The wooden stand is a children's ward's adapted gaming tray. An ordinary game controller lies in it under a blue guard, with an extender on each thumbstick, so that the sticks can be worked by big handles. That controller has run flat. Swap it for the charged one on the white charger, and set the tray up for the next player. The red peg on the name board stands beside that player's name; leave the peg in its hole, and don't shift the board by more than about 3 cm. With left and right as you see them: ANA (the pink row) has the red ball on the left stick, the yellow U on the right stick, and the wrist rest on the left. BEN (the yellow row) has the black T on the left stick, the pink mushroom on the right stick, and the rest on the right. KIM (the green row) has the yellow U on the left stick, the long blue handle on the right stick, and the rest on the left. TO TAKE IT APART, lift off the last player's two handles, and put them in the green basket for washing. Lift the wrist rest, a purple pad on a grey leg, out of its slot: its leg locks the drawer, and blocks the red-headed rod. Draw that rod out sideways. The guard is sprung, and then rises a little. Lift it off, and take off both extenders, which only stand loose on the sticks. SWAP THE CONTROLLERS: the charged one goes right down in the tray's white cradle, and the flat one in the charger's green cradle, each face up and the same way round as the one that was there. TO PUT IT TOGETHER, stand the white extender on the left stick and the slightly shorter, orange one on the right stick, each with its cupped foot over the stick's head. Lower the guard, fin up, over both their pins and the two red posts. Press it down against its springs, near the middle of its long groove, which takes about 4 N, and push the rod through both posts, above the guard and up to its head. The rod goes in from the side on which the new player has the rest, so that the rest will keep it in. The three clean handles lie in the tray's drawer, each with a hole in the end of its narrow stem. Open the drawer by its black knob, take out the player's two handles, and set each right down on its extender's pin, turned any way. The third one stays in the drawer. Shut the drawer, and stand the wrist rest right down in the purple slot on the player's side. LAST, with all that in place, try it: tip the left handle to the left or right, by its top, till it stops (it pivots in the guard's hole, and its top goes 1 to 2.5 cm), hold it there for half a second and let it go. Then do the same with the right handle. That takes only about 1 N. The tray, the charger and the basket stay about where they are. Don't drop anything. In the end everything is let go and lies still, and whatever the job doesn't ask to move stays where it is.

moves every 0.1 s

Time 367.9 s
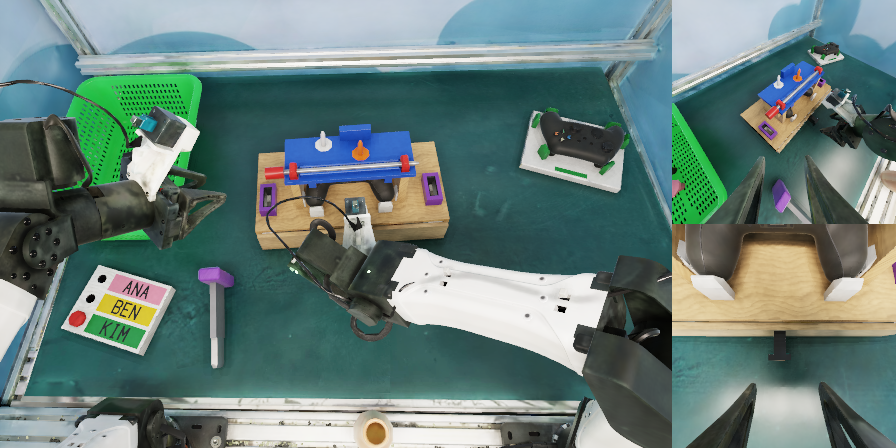C562 R503664317498583555600498506063 L455613324561558554568497427039

R493493505502500503500 L486520492496499510500
R493493505502500503500 L486520492496498509500
R493493505502500503500 L486520492496498509500
R493493505502500503500 L485520492496498509500
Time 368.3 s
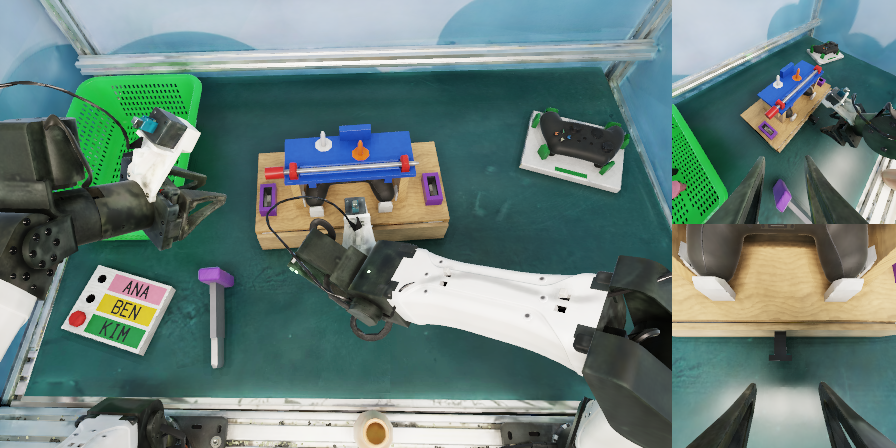C562 R502664317498583556600499506063 L455613324561558554567498426039

R494493505502500503500 L485520492496498509500
R495495504 L485520493495498509500
R497497503 L485520493495498509500
R499498502 L485520493495497509500
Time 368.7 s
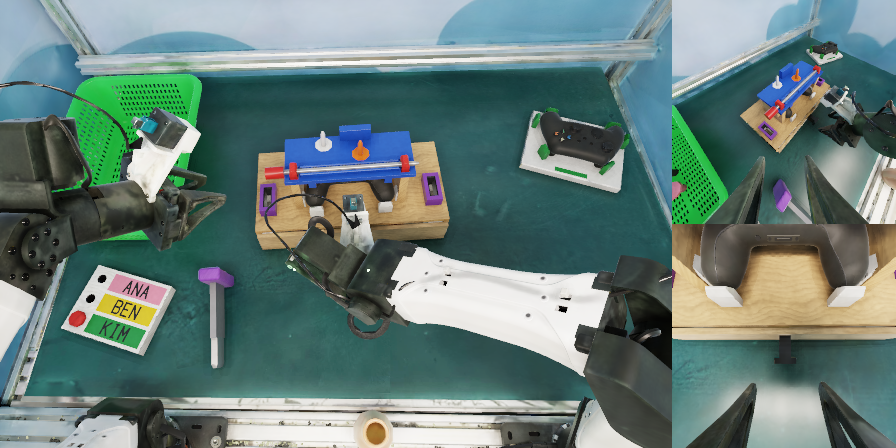C562 R501663318496582557600500506063 L455613324561557554567498426039

R499498502 L485521493495497509500
R499498502 L485521493495497509500
R499498501 L485521493495497509500
R500498501 L485521493495497509500
R500498502 L485521493495497509500
R499498501 L486520494495497508500
